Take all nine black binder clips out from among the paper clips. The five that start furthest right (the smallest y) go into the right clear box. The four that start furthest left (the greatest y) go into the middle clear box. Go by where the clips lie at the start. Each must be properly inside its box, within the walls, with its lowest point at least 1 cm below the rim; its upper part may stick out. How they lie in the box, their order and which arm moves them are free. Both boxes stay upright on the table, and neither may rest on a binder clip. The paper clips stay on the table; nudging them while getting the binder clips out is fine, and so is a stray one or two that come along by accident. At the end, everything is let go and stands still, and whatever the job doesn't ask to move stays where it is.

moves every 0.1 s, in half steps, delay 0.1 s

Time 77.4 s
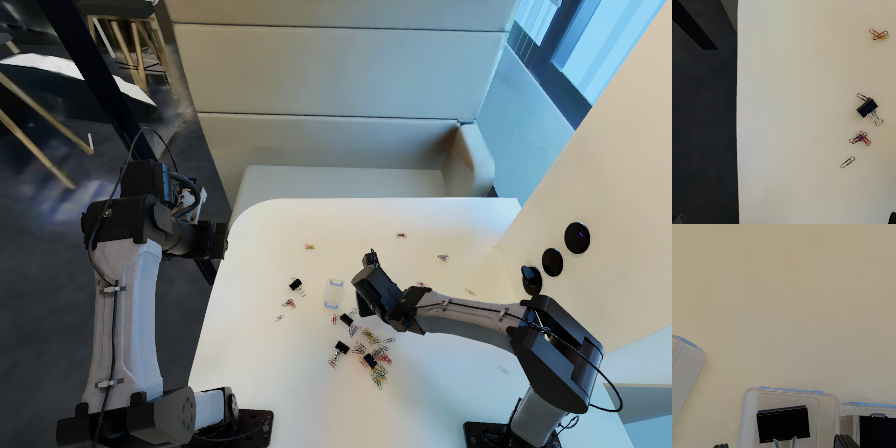C551 R525695350484577562597501524045 L436634345502589546600498498092

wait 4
R492472503
R487446506
R485440489500510503500
R487446465495520503500
R495460445491532504509
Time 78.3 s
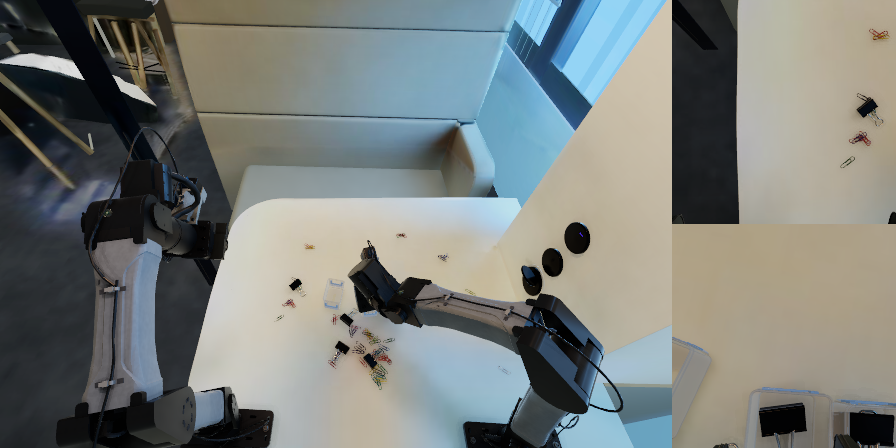C551 R526690348490581557598497521045 L436634345502589546600498498092

R491460440494542509509
R493466441495550511500
R494474443494554512500
R492486444494556512500
R494500443491556511500
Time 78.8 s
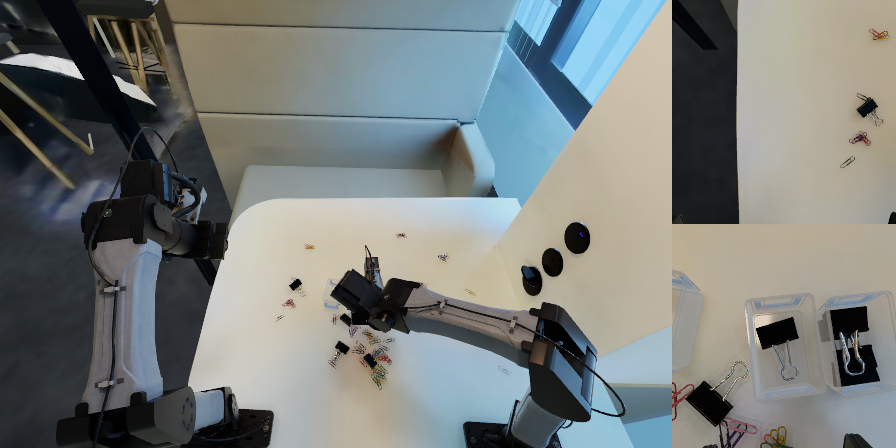C551 R525684333504587548600497497054 L436634345502589546600498498092

R494508440491556511500
R493510439491556511500
R490514434488554514500
R487520430486554515500
R489528429484554516500
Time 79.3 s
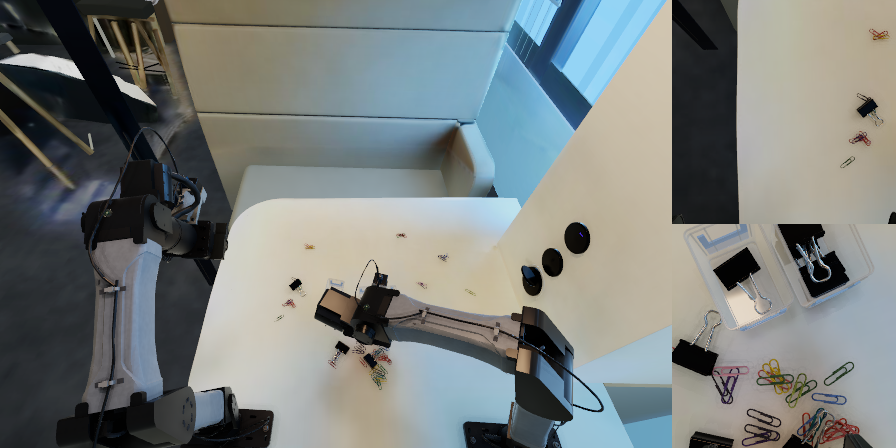C551 R524686321515592537594498467054 L436634345502589546600498498092

R490532434486552515500
R491526450489538513500
R495530459490534510500
R498534467490530507500
R501540467491528504500
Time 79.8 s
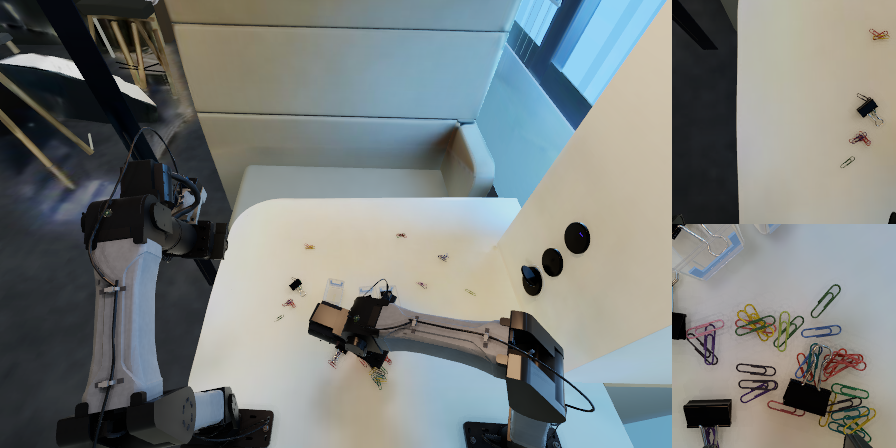C551 R522690313515595527583503445054 L436634345502589546600498498092

R506540467491524501500
R506540471491520501500
R510540476492516499500
R512540479492514499500
R516540481493514497500
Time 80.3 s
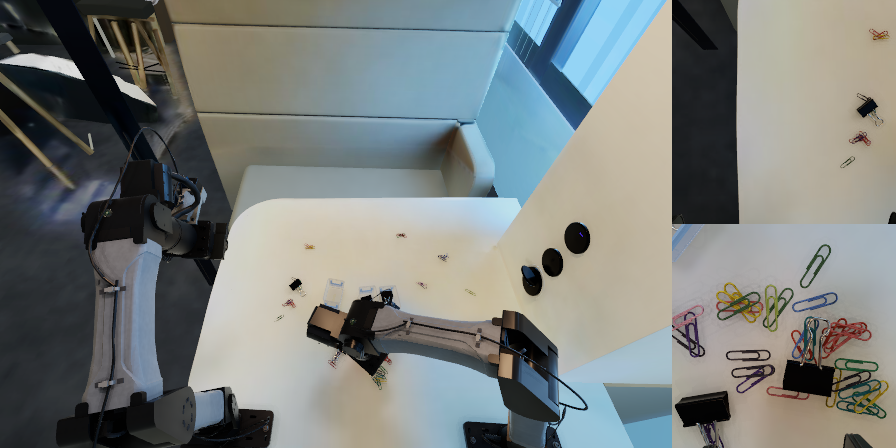C551 R521694310513597521576504435054 L436634345502589546600498498092

R517540483492514496500
R517536486494512495500
R515530487494508495500
R518524487497506495500
R517522490497504495500
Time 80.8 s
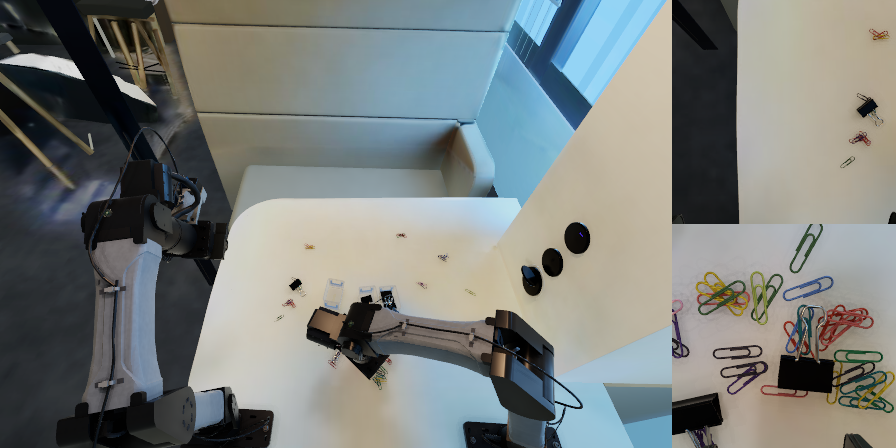C551 R520696309513597519573503431054 L436634345502589546600498498092

R517520490498504494500
R517518490498502494500
R514514492
R508510494
R503504498
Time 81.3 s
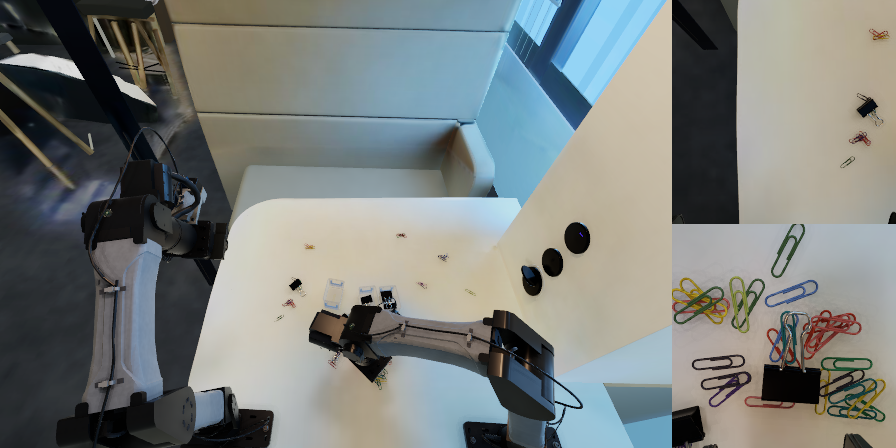C551 R523698308515597517572501430054 L436634345502589546600498498092

hold
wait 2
R506514498
R512526499
R515522497
R510518500
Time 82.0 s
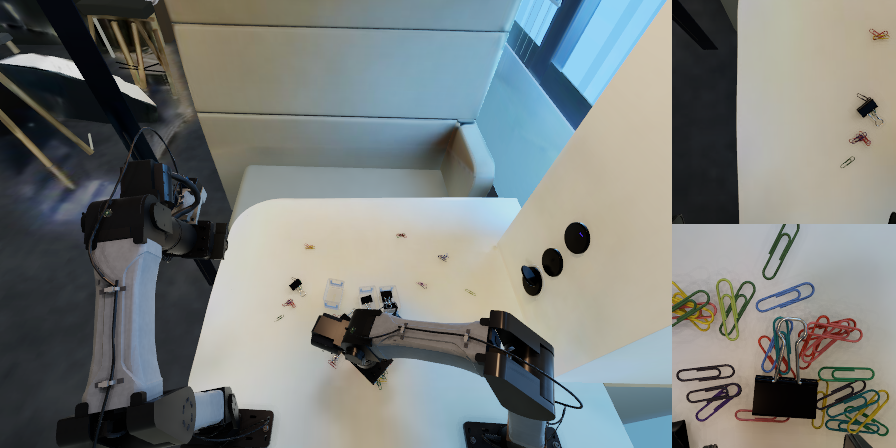C551 R524702307516597517571501430054 L436634345502589546600498498092

R502516503
R501516504
R503516505
R506516505
R505518507
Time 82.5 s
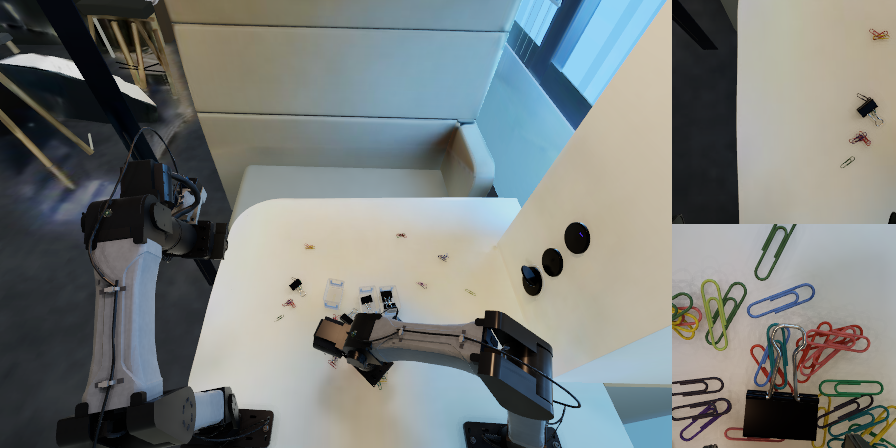C551 R524706307515597518571502430054 L436634345502589546600498498092

R503518508
R503512508
R505506507
R505502507
R505502507
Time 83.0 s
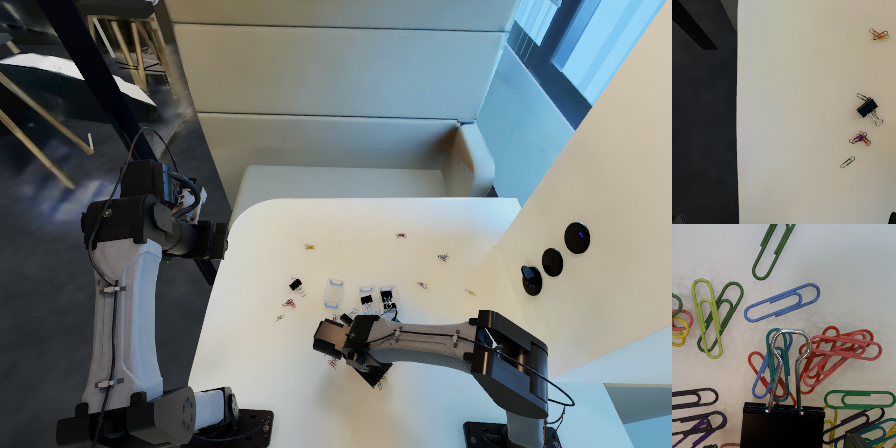C551 R524708308515597517571501430054 L436634345502589546600498498092

R505502507
R503500505
hold
hold
hold
R501500502500500497472
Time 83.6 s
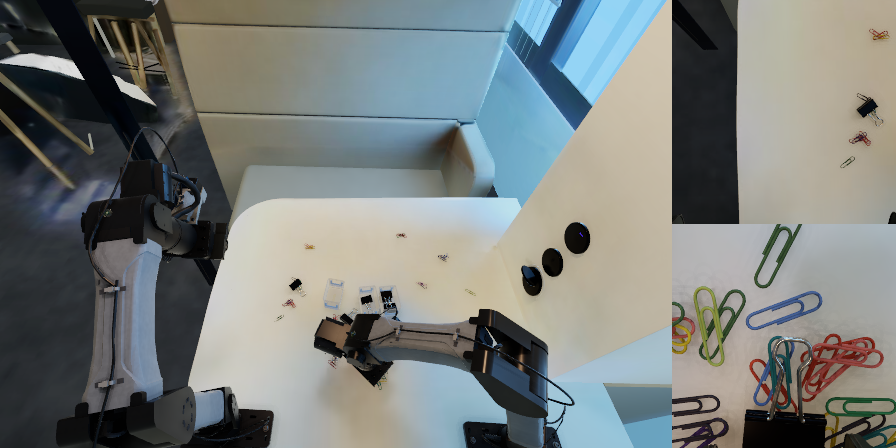C551 R525708308515597517572501430054 L436634345502589546600498498092

R501500502500500497472
R497500502500500500488
R497498502500500500494
R497498502500500500494
R497498502500500500494
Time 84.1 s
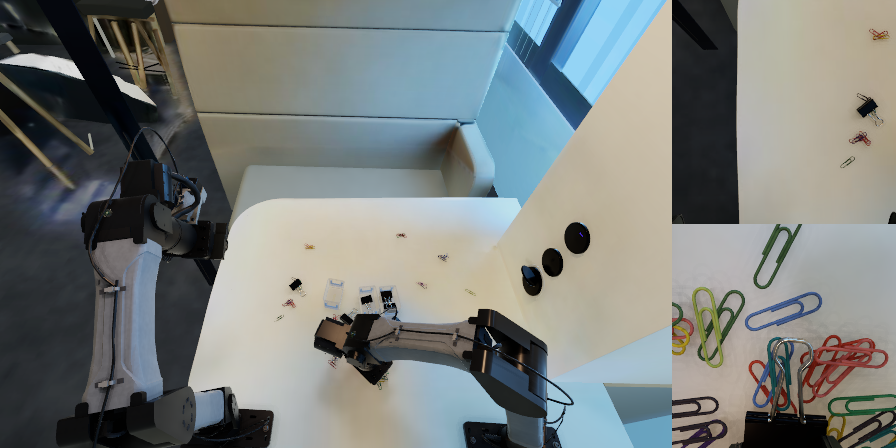C551 R525708308516597517572501430033 L436634345502589546600498498092

R497498502500500500504
R497498502
hold
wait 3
R490472507501500502506
R482444513
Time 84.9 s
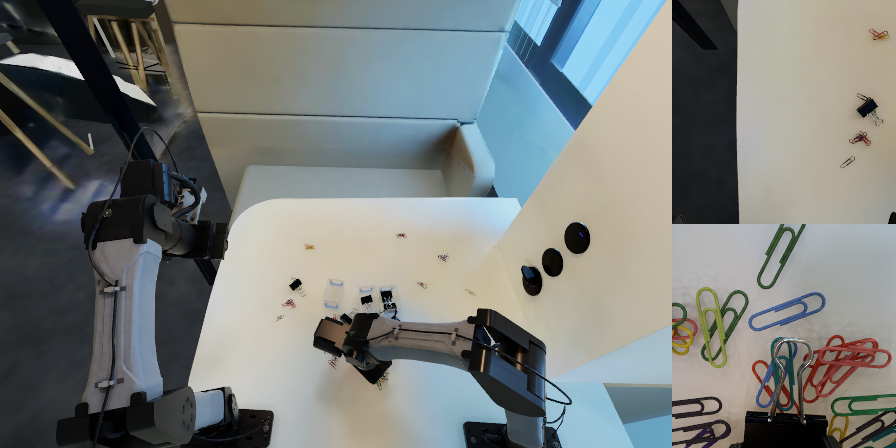C551 R525708308517597516572499430033 L436634345502589546600498498092

R485424523501488504500
R494418529500478510500
R513422535497464510500
R515412541496454515500
R514410547493446517500
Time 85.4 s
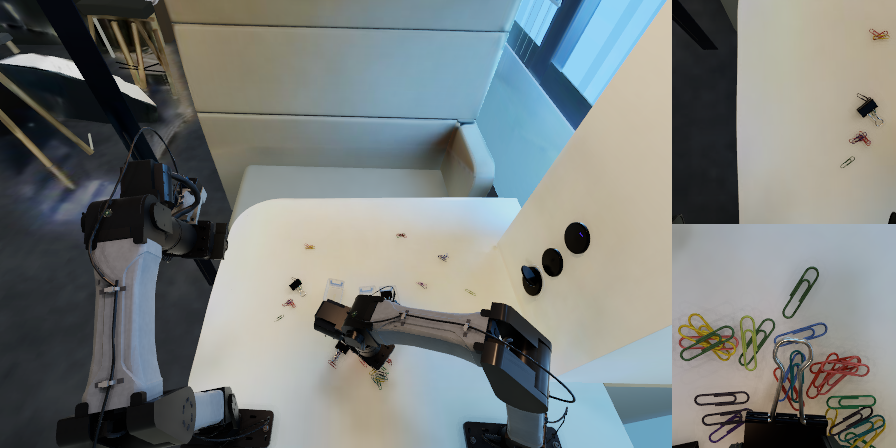C551 R527697315516597516579497439033 L436634345502589546600498498092

R516416547492442516500
R519426548490438514500
R519432548490436514500
R519436550489436513500
R520436552490436514500
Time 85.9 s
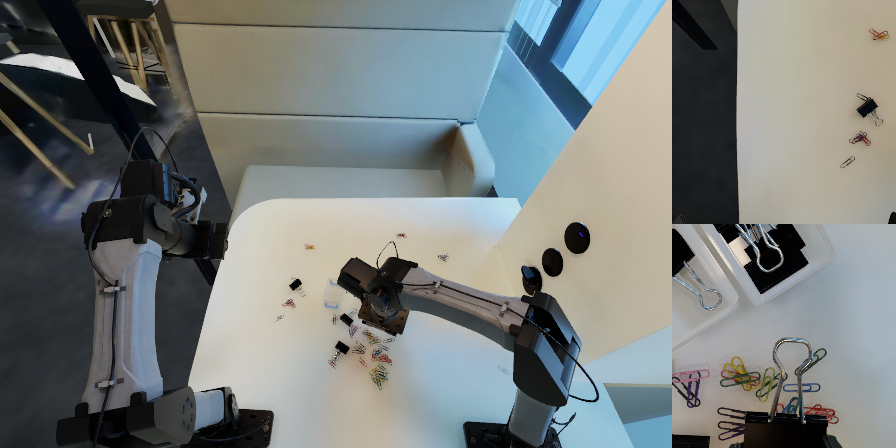C551 R534687328508599511594496467033 L436634345502589546600498498092

R518446556490436514500
R517460552491438511500
R507474534491450509500
R502498523490454507500
R498510518490460507500
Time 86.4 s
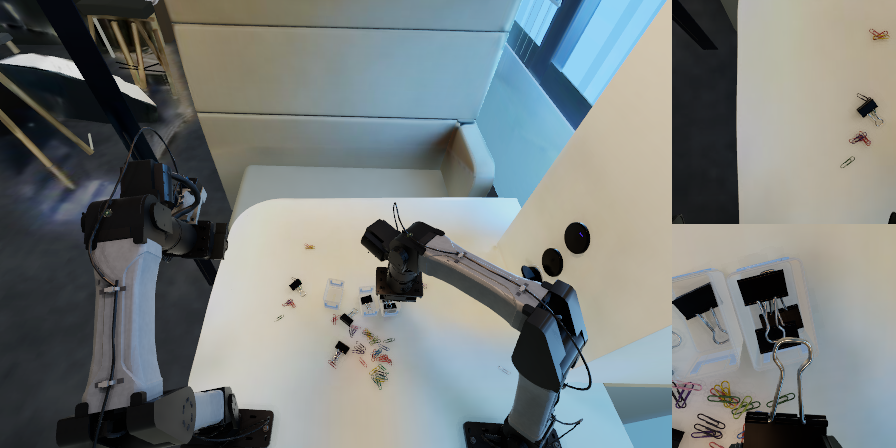C551 R540681339503600507600497497033 L436634345502589546600498498092

R498512518492464506500
R496508515495470506500
R491500509496478508500
R488500504497482510500
R487502502499484508500
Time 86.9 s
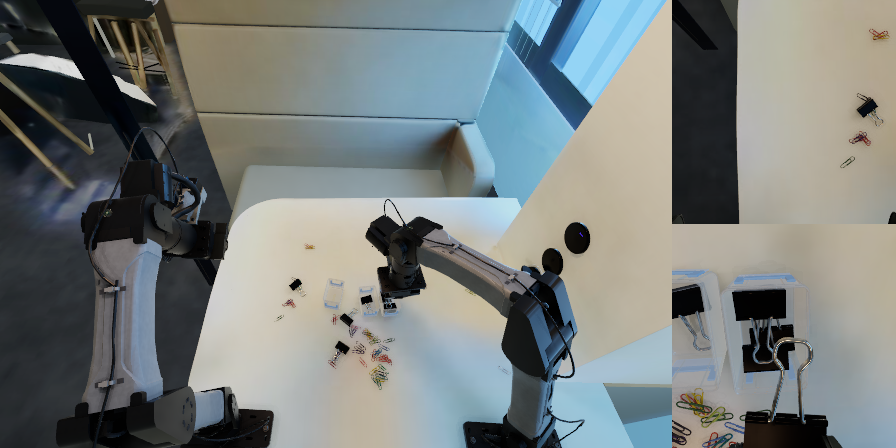C551 R542685342503600502599497514033 L436634345502589546600498498092

R486506500497484507500
R487510499496484508500
R489514498496484508500
R489508498497488507500
R493506493496492505500
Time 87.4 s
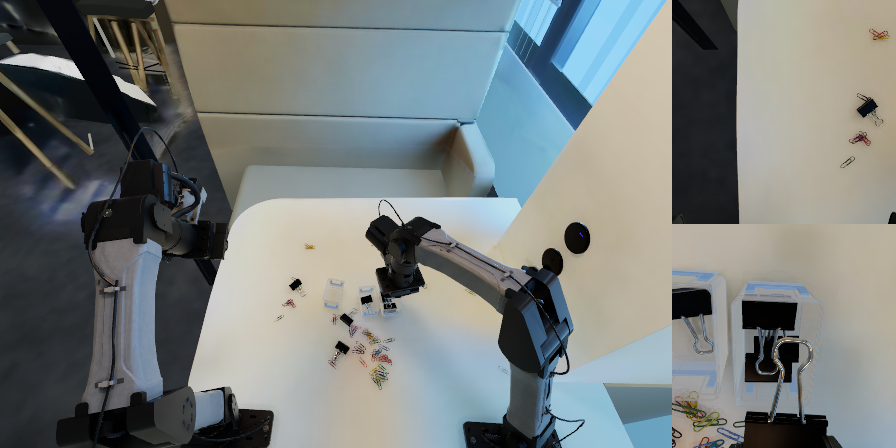C551 R541686344502600502597498523033 L436634345502589546600498498092

R491504491496496505500
R491502491496496505500
R491502491497498507500
R491500491497498507500
R494500492
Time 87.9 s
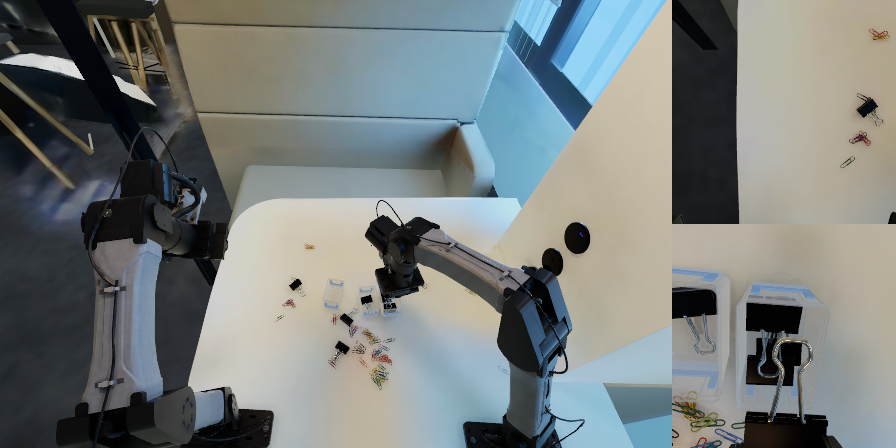C551 R541687344501600501597499525033 L436634345502589546600498498092

R499500491
R500498493
R499496496
R500494500
R498492501
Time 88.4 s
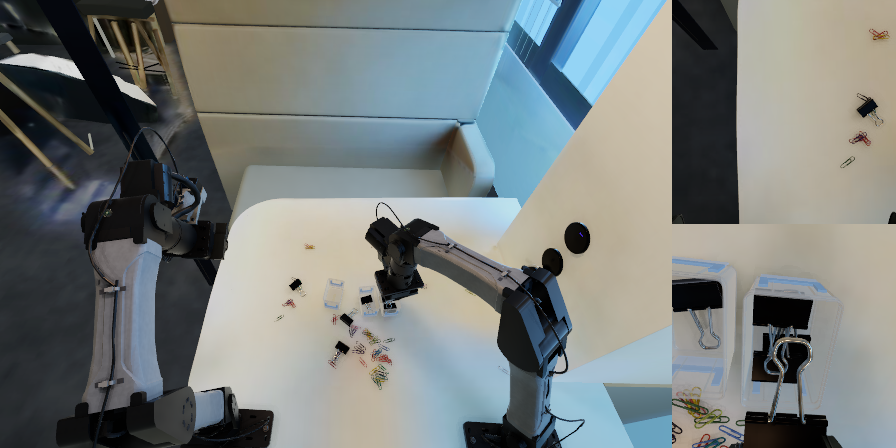C551 R541688343500600499597500525033 L436634345502589546600498498092

R500492500
R500492500
R500492500
R500492500
R500496500
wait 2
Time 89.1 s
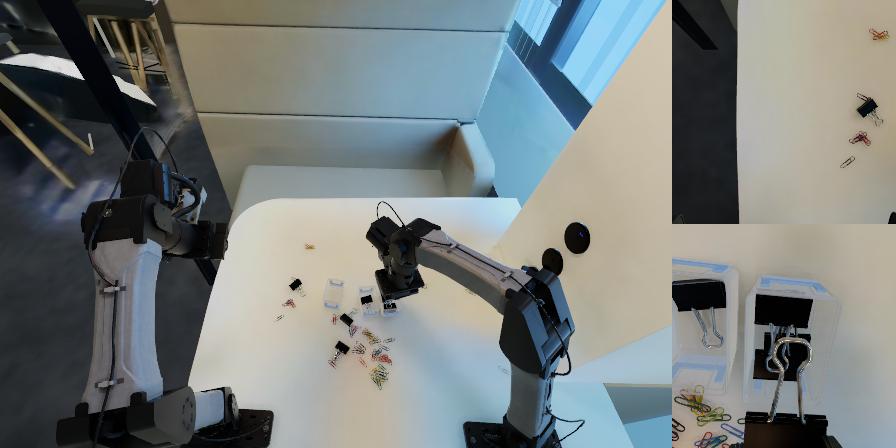C551 R541687343499600500597501525033 L436634345502589546600498498092

hold
R503512498
R507524495
R507522493
R505520497
R501516502
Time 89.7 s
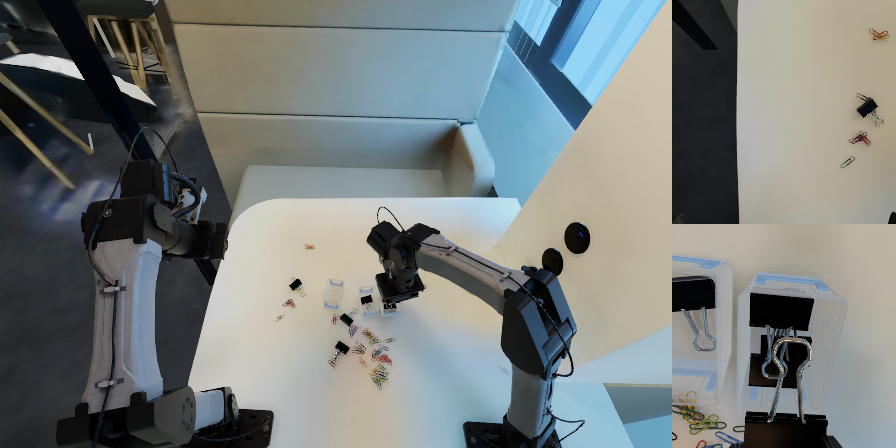C551 R541691342499600500597501525033 L436634345502589546600498498092

R501516502
R503518500
R503516500
R501516502
R500520503
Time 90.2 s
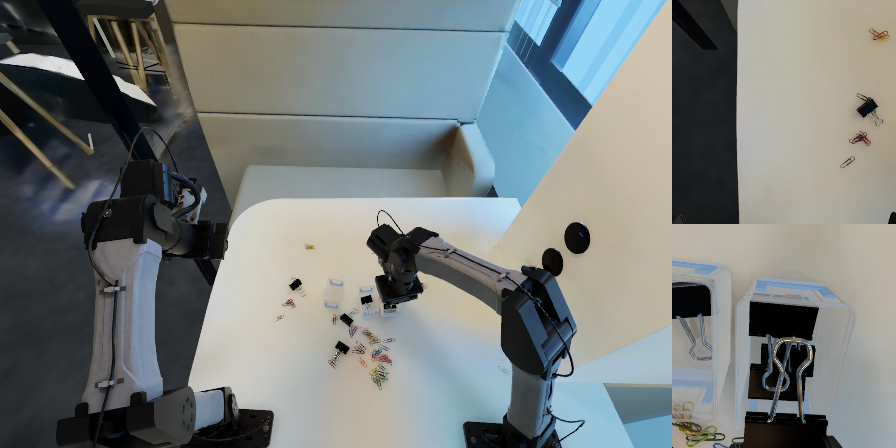C551 R541693342499600501597501525033 L436634345502589546600498498092

R501518502
R503516500
R503514500
R503514500
R503514500
R503514500
R503514500
R503514500
R503512500
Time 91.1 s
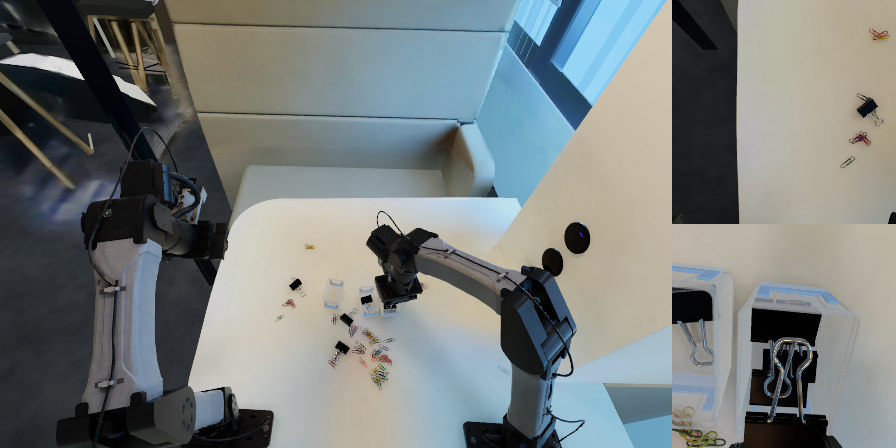C551 R541694342499600501597501525033 L436634345502589546600498498092

R501508502
R501504502
hold
hold
R500500500500500500514
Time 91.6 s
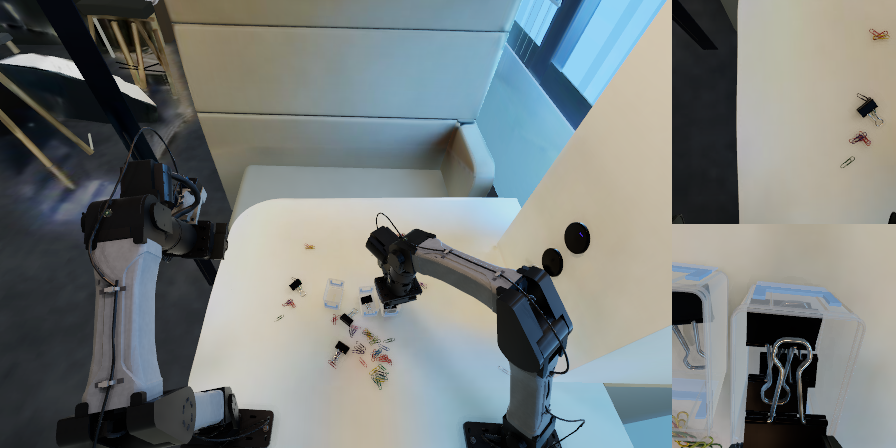C551 R541695342499600500597501525033 L436634345502589546600498498092

R500500500500500500512
R498498501500500500506
hold
hold
hold
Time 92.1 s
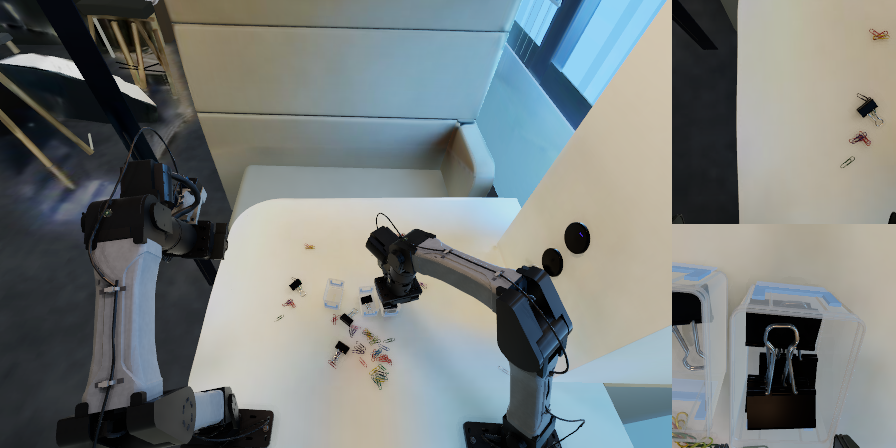C551 R541695342500600500597500525045 L436634345502589546600498498092

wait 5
R498498501
R498498501
R489472508
R480446514
R464442508508510504500
R457456494515518504500
R454474476518530504500
R449476473524538503500
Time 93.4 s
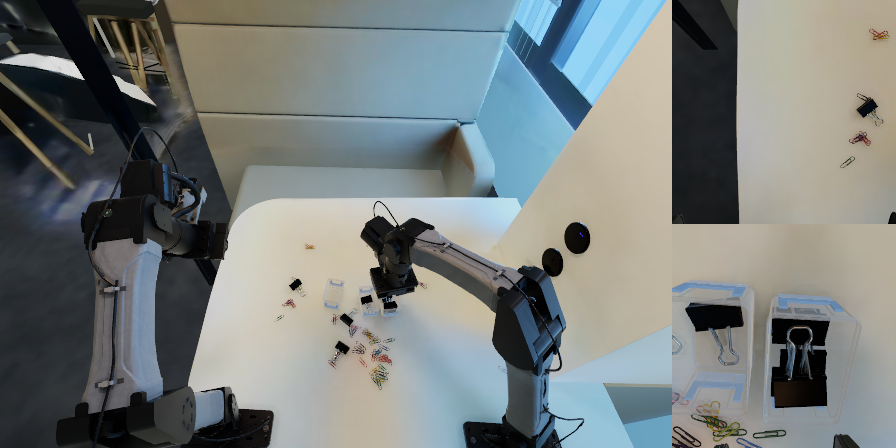C551 R535688343499600503598501519045 L436634345502589546600498498092

R451476476530546504500
R459478473530550501500
R463482472530552498500
R465488476532554497500
R464492481534556496500
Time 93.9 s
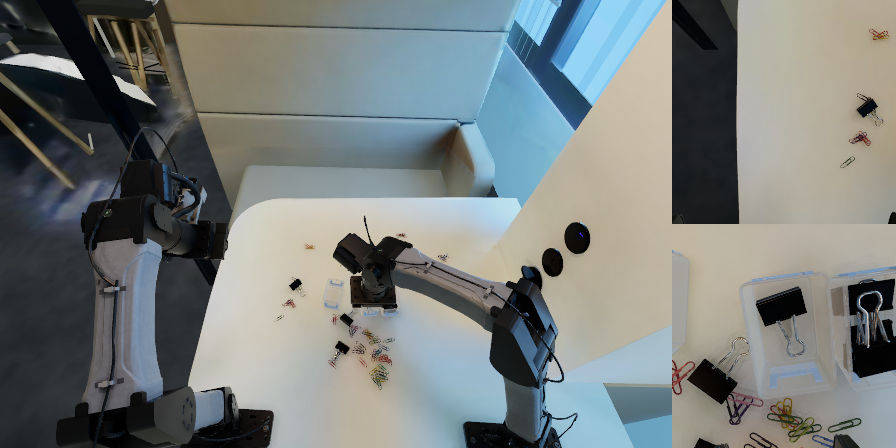C551 R522687337501598519600500496045 L436634345502589546600498498092

R461496486535556497500
R460506492535556494500
R460512492533554491500
R463518492535554490500
R463520497536552492500
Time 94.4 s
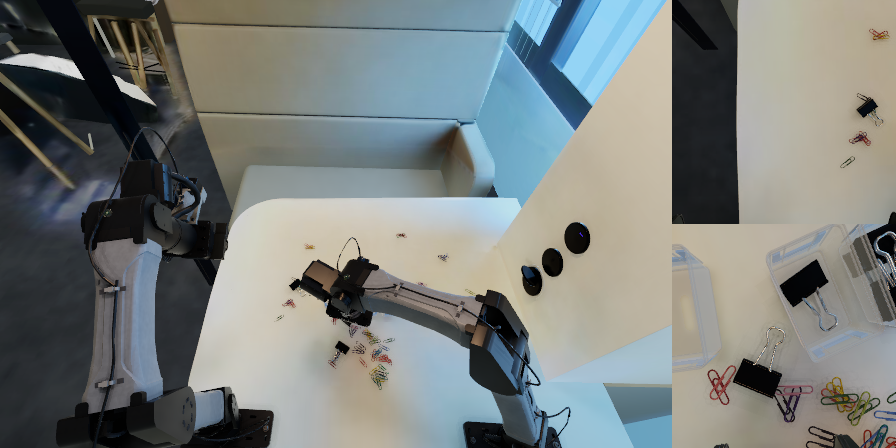C551 R512689333514593533594498467045 L436634345502589546600498498092

R477510502531540495500
R485512506529536496500
R490512507527534496500
R488516504525530494500
R490516500521524495500
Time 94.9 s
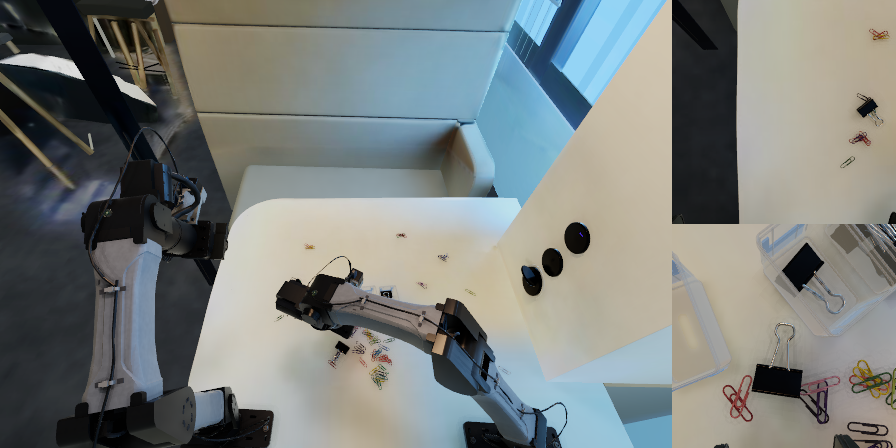C551 R508694332527588539584498447045 L436634345502589546600498498092

R493512500519518496500
R495508503518516497500
R498508504517514496500
R497512502515512494500
R498516501515512494500
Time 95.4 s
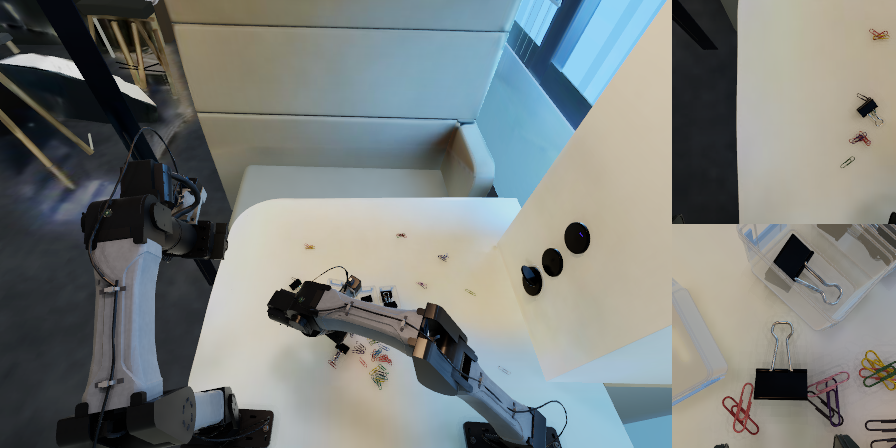C551 R508697332534585541578499438045 L436634345502589546600498498092

R497510500514508495500
R498504501512506496500
R498496501510502497500
R498496501510500497500
R500496500509500496500
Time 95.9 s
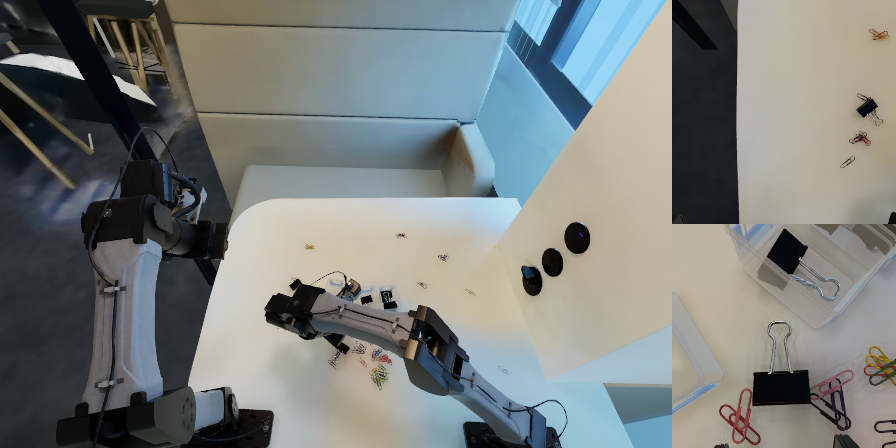C551 R507699332536584541576500435045 L436634345502589546600498498092

R499496498508500497500
R499498498506498498500
hold
hold
hold
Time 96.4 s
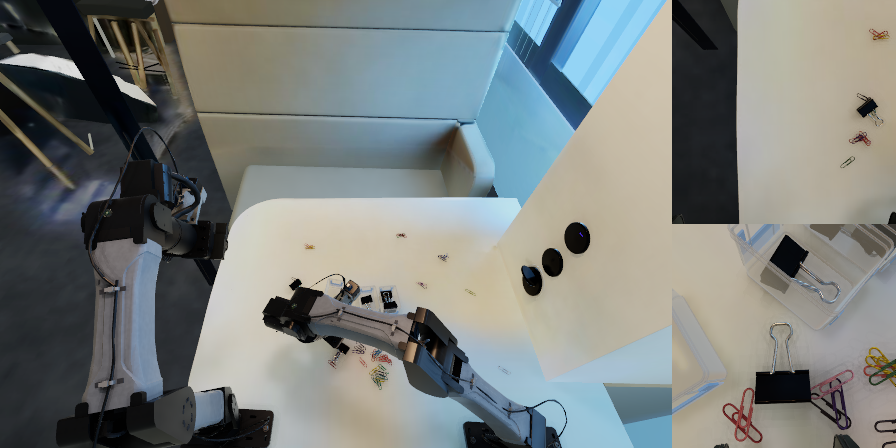C551 R507698332537582545576501435045 L436634345502589546600498498092

hold
R503504498
R503502498
hold
hold
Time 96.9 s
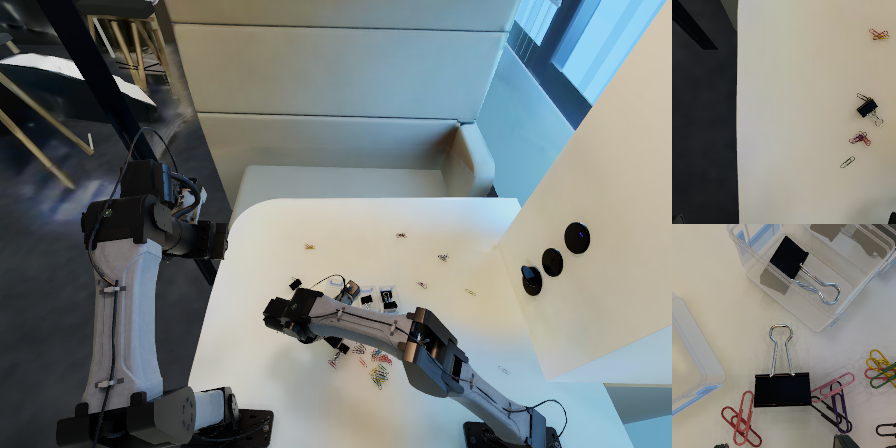C551 R507699332537581545576501435045 L436634345502589546600498498092

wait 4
R503510505500502500500
R507522510500504500500
R509520509
R509514506
R506508505
